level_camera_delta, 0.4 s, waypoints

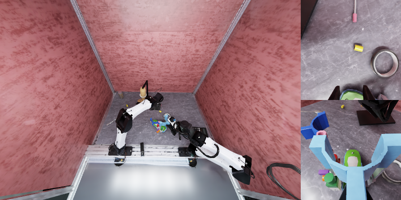R 162 695 304, -63 51 59, 67 -2 74, 14. L 73 718 497, 23 89 39, 96 -13 -26, 31. Camera 873, 1 77 64, 100 -1 0

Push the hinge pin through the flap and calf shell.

R495501497501497499486 L535544549511499499501
